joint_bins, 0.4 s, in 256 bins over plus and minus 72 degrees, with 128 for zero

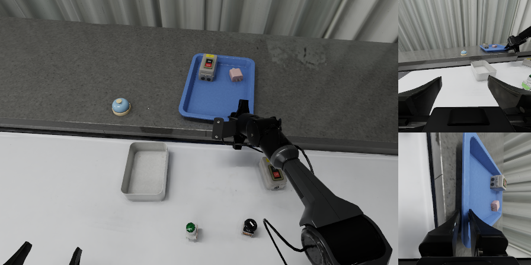R joints 19 124 -104 7 24 -81, 568 -126 123, 71 25 -66, 69 -10 72, 13. L joints -1 -2 3 -7 13 5, 183 274 163, 99 -8 -13, -9 -99 -8, 100. Camera 119 -33 689, 58 1 -82, 2 -100 0

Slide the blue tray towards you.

135 111 158 118 118 143 15 128 128 128 128 128 128 255
